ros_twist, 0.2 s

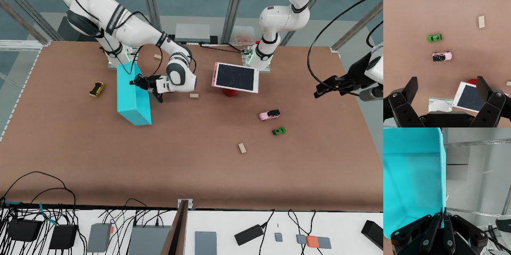R 357 -301 243, -9 -98 -17, 1 -17 98, 5. L 554 511 473, -3 4 -100, 11 -99 -4, 89. Camera 840 28 931, -32 0 -95, -2 100 1

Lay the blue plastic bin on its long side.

right_twist: {linear: {x: -0.001, y: 0.000, z: -0.002}, angular: {x: 0.00, y: 0.00, z: 0.00}}
right_gripper: {position: 0.000}
left_twist: {linear: {x: 0.000, y: 0.000, z: 0.000}, angular: {x: 0.00, y: 0.00, z: 0.00}}
left_gripper: {position: 0.089}
